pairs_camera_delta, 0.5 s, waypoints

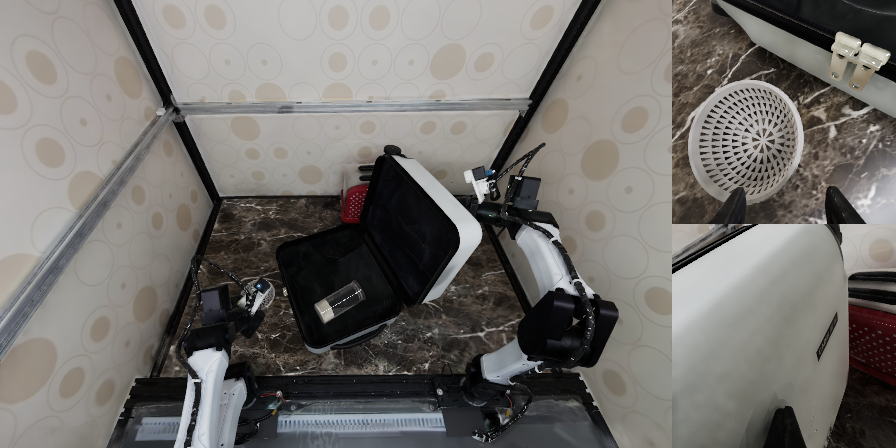R 298 -53 769, -83 -21 52, 56 -27 78, 0. L -230 244 800, 19 3 98, 82 55 -17, 46. Camera 870, 0 -64 -76

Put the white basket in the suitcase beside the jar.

R: position x=+0 y=+0 z=+0 rotation rx=-0.2 ry=-0.1 rz=+0.0 | L: position x=+7 y=+0 z=-2 rotation rx=+0.3 ry=+2.4 rz=+0.7 grip=-1
